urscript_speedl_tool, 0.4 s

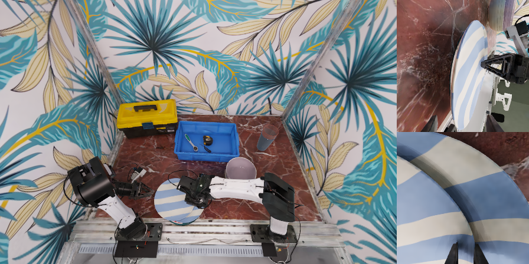R -10 839 227, -19 98 5, 96 20 -21, 17. L -223 814 261, 91 42 -1, 42 -90 -7, 47. Camera 886, 1 79 62, 100 -1 0

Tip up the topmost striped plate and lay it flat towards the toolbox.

speedl(in_tool([-0.001, 0.000, -0.002, 0.00, 0.01, 0.00]), a=5) # right
rq_move(248) # right
speedl(in_tool([0.000, 0.000, 0.000, 0.00, 0.00, 0.00]), a=5) # left
rq_move(128) # left
